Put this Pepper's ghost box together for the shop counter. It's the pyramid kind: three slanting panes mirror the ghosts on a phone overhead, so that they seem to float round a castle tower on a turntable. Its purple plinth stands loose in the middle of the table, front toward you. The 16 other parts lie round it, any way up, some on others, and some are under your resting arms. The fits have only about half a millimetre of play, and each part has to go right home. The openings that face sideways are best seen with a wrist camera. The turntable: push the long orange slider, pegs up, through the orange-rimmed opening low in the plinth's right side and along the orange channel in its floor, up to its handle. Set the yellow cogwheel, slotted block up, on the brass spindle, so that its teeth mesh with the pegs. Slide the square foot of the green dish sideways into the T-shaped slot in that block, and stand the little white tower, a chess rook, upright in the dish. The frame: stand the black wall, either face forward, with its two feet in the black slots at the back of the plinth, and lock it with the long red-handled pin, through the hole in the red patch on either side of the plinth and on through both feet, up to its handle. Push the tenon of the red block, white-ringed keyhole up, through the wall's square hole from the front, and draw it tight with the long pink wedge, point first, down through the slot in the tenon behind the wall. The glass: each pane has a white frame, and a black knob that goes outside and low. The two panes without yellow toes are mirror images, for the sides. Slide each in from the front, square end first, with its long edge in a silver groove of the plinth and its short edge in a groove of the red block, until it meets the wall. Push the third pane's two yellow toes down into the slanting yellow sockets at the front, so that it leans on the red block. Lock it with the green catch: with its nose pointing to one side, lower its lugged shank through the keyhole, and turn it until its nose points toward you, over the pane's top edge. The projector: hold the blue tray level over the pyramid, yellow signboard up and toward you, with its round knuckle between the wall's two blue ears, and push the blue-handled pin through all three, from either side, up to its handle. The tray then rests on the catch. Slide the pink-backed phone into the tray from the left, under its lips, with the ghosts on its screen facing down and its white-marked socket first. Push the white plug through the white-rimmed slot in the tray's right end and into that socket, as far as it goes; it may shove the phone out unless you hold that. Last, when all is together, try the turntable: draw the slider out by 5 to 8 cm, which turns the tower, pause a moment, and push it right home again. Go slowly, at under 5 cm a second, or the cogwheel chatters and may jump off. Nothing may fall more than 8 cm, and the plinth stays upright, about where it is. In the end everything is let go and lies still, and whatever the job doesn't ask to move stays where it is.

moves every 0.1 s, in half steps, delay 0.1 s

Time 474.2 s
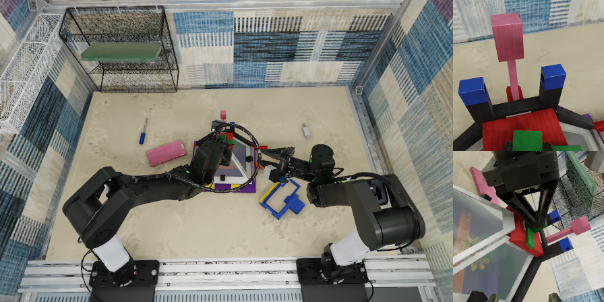C559 R522687359411513544517420558033 L493688378525536590596499473018

L502500498500546502490
L504500498500546502490
L504500496500546502490
L502500496500544502490
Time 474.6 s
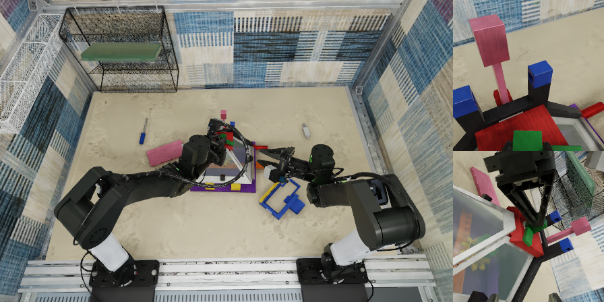C559 R522687359411513544517420558033 L494688379543537582589499454018

L502500494502544502490
L503500492502544502490
L503500492502544502490
L503500492502544504490
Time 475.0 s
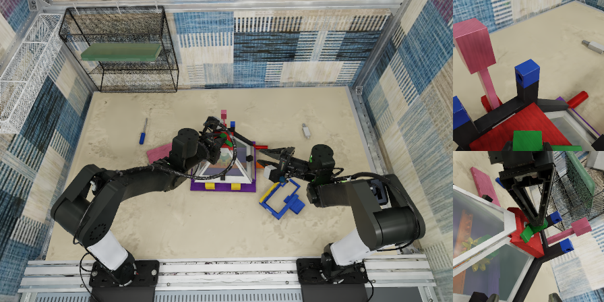C559 R522687359411513544517420558033 L494688379561537570576499435018

L502500494502544504490
L502500494500542504490
L502500494500542504490
L502500494500542504490
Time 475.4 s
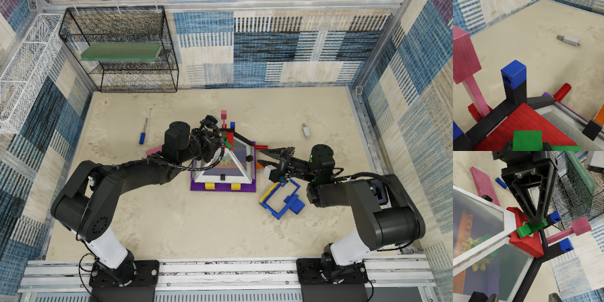C559 R522687359411513544517420558033 L494688379574536557561499421018

L502500494500542504490
L500500494500542504490
L501500492500542504490
L501502492502544504490
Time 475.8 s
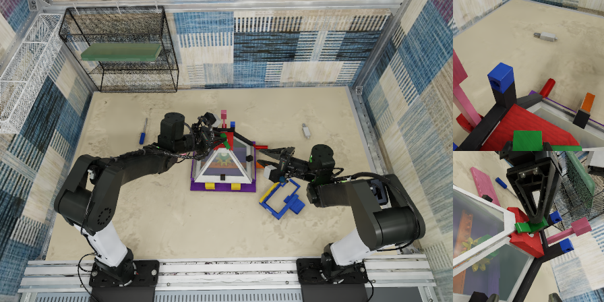C559 R522687359411513544517420558033 L494688379583537541545499411018

L501502492502542504490
L501502490502542502490
L501502490502542502490
L501500490502542502490
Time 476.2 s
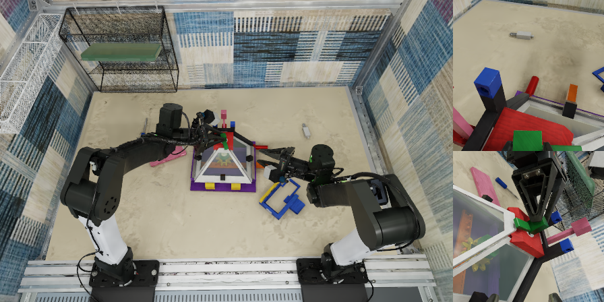C559 R522687359411513544517420558033 L495688379590537523526498403018

L501502490502542502490
L501502490502542502490
L499502490502540502490
L499502490504530502490
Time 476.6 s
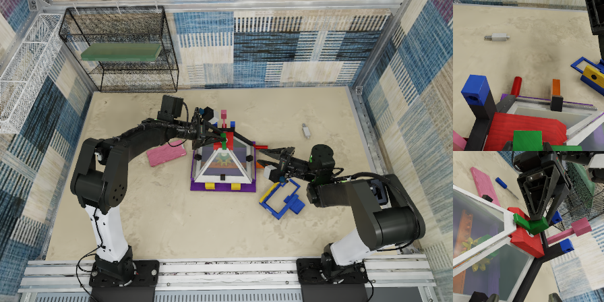C559 R522687359411513544517420558033 L495688379593537504505497400018

L499502490506518502490
L499502490506508502490
L498502494
L498502496
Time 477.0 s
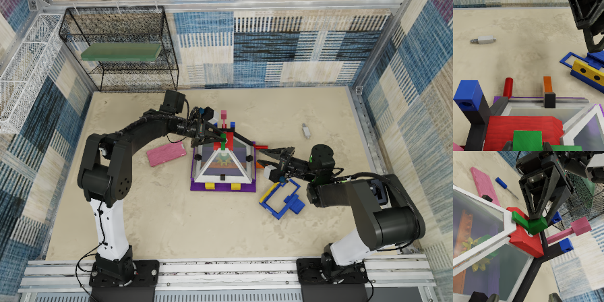C559 R522687359411513544517420558033 L495688379593537496496500400018

L498500496
hold
hold
hold
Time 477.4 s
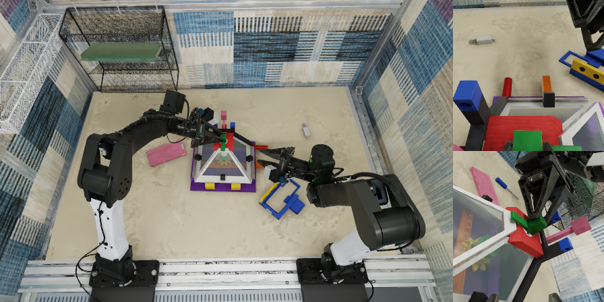C559 R522687359411513544517420558033 L495688378593537496495501400018

hold
hold
L500500498498500502514
L500500498498500502510
